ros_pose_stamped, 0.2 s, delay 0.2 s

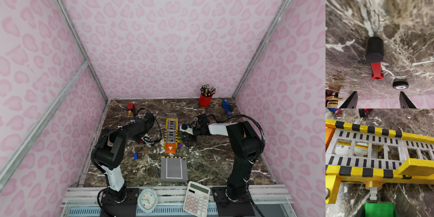R 342 -73 31, 8 77 -63, 99 -11 -1, 38. L 332 240 54, 21 36 -91, -87 49 0, 54. Camera -122 59 876, 65 1 -76, -1 -100 -2
right_pose: {position: {x: 0.3418, y: -0.0735, z: 0.0311}, orientation: {x: -0.674, y: -0.601, z: -0.316, w: 0.291}}
right_gripper: {position: 0.0377}
left_pose: {position: {x: 0.3317, y: 0.2397, z: 0.0537}, orientation: {x: -0.492, y: 0.844, z: 0.107, w: 0.187}}
left_gripper: {position: 0.0545}

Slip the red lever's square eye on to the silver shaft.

right_pose: {position: {x: 0.3416, y: -0.0735, z: 0.0312}, orientation: {x: -0.674, y: -0.601, z: -0.316, w: 0.291}}
right_gripper: {position: 0.0254}
left_pose: {position: {x: 0.3304, y: 0.2338, z: 0.0477}, orientation: {x: -0.490, y: 0.843, z: 0.111, w: 0.190}}
left_gripper: {position: 0.0337}
